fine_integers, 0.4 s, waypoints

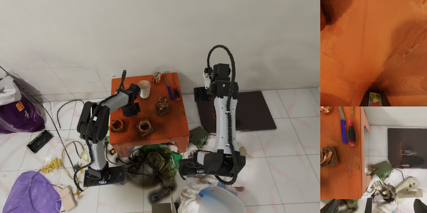R 281 -296 262, 48 0 -88, -1 -100 0, 93. L 340 91 14, 6 2 -100, 17 -99 -1, 13. Camera -132 -47 945, 48 -3 -88, -10 -99 -2
28061,-29621,26188,30446,-219,7698,9320,33958,9071,1351,-31178,-2629,-942,1338

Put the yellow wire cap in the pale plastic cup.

28077,-29613,26217,30442,-213,7717,9320,36678,7124,10476,-31103,-1601,-1626,0
